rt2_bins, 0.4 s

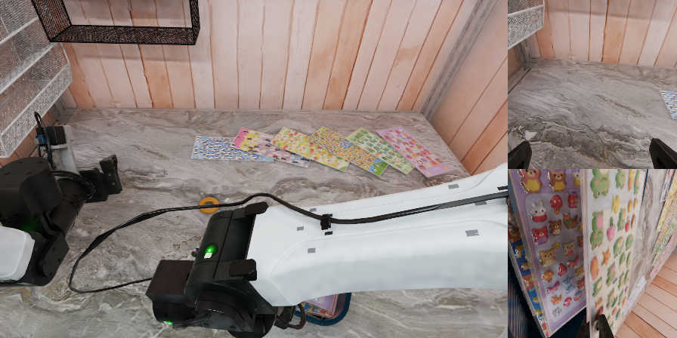R 168 -49 110, 58 -36 -73, 68 -28 68, 6. L 384 320 126, 98 8 -19, 9 -99 6, 91. Camera -48 25 534, 71 -5 -70, -3 -100 4

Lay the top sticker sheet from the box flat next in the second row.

0 128 129 127 128 128 129 255 128 128 128 128 128 128 0
